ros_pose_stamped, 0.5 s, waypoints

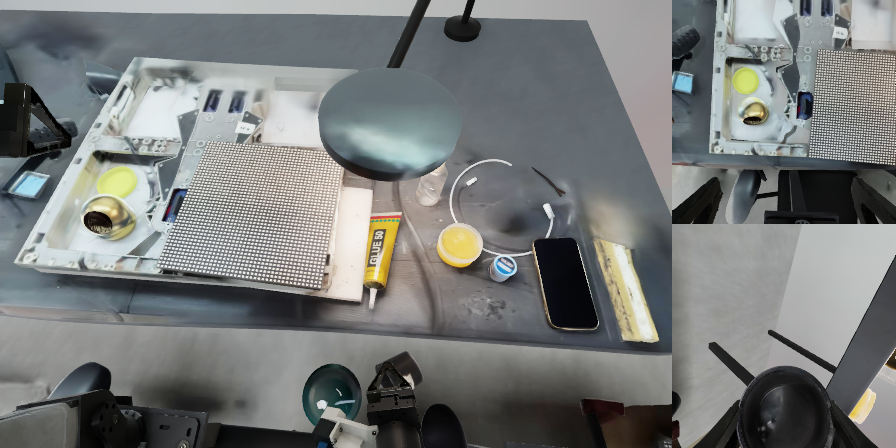R 104 -56 -37, 78 3 -63, 60 26 76, 59. L 271 362 303, 45 2 -89, 3 -100 -1, 93. Camera 49 9 566, 48 6 -87, 8 -100 -3
right_pose: {position: {x: 0.1044, y: -0.0564, z: -0.0370}, orientation: {x: 0.545, y: 0.719, z: 0.274, w: 0.334}}
right_gripper: {position: 0.0593}
left_pose: {position: {x: 0.2711, y: 0.3617, z: 0.3031}, orientation: {x: -0.973, y: -0.015, z: -0.232, w: 0.007}}
left_gripper: {position: 0.0931}

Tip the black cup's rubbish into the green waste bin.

right_pose: {position: {x: 0.1023, y: -0.0642, z: 0.0581}, orientation: {x: 0.672, y: 0.629, z: 0.362, w: 0.148}}
right_gripper: {position: 0.0480}
left_pose: {position: {x: 0.2710, y: 0.3617, z: 0.3032}, orientation: {x: -0.973, y: -0.015, z: -0.232, w: 0.007}}
left_gripper: {position: 0.0932}
